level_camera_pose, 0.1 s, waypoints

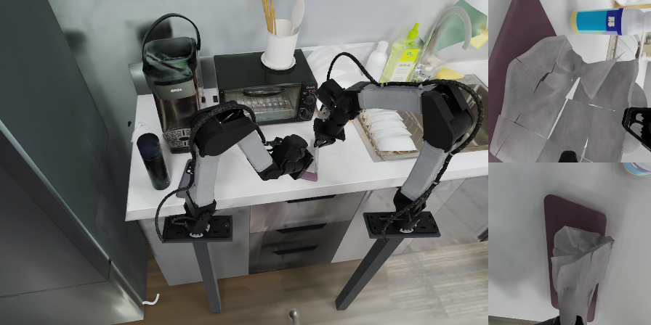R 246 802 748, -28 95 10, 96 29 -4, 8. L 221 834 709, 65 50 57, 44 -86 26, 0. Camera 902, 0 77 64, 100 0 0
R562701437472595510596529496008 L555709427565550557544414526000

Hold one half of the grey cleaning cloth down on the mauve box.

R561701437471595510595530496004 L558708433564547561539412526000
